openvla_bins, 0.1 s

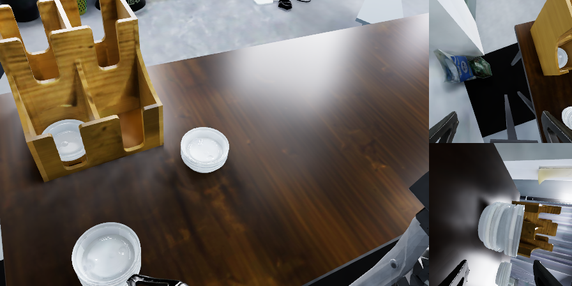R -91 204 470, -71 -30 63, -16 -81 -57, 72. L -443 -80 333, -21 21 95, 97 -8 24, 93. Camera 554, 10 -66 -75

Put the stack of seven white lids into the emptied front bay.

128 128 128 128 128 128 198 128 128 128 128 128 128 255
